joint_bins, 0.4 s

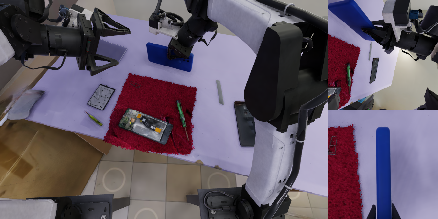R joints 14 126 109 -56 -20 -50, 465 -56 94, 17 41 -89, 92 -39 0, 14. L joints -1 92 73 -36 57 -39, 372 84 225, 30 -84 -45, 14 -43 89, 92. Camera 50 -3 556, 42 -4 -91, -5 -100 2

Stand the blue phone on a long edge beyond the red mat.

128 128 125 131 129 128 0 128 128 128 128 128 128 255
